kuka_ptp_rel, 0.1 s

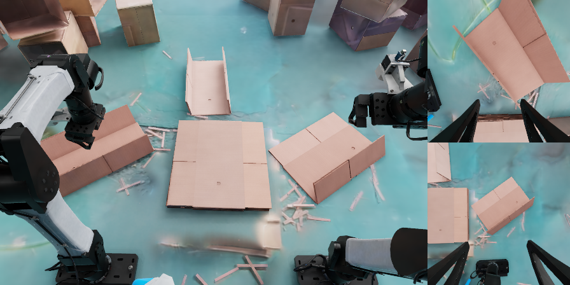R joints -14 76 97 -84 -6 -11, 267 -357 313, 46 -1 -89, -3 -100 0, 95. L joints 3 99 91 -80 -11 -84, 317 360 176, 2 20 -98, 100 -5 1, 68. Camera -118 2 755, 58 1 -81, 1 -100 0

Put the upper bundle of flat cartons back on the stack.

L: PTP_REL {A1 0.48, A2 1.68, A3 0.71, A4 -0.27, A5 0.77, A6 -3.52}
L: GRIP(62.9)
